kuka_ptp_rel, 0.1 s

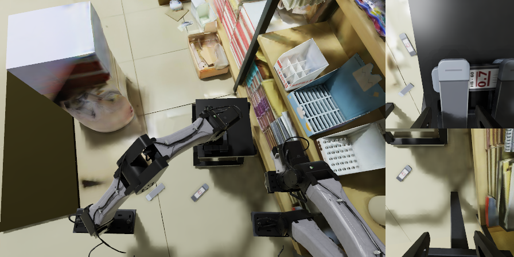R joints 10 63 35 -62 0 6, 137 -286 390, -1 0 -100, 6 -100 0, 56. L joints -52 139 111 -57 -6 -53, 316 -52 330, 13 1 -99, 3 -100 0, 56. Camera 72 8 1158, 33 0 -94, 2 -100 0

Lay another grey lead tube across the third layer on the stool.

R: GRIP(55.9)
L: PTP_REL {A1 -0.06, A2 -0.24, A3 0.38, A4 -0.55, A5 0.00, A6 -0.06}
L: GRIP(56.1)
